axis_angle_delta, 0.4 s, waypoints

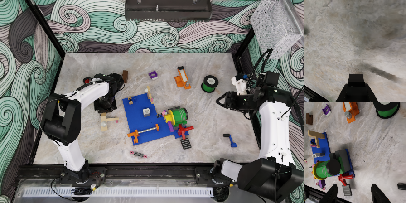R 270 -307 221, 42 41 -81, 0 -89 -45, 50. L 295 244 68, -5 35 -94, 24 -90 -35, 24. Camera -90 0 890, 48 -1 -88, 0 -100 1

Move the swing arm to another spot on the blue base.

right gripper: 4.9
left position: 2.1 0.2 -0.2; rotation: -0.11 0.11 0.99 5.8; gripper: 0.0
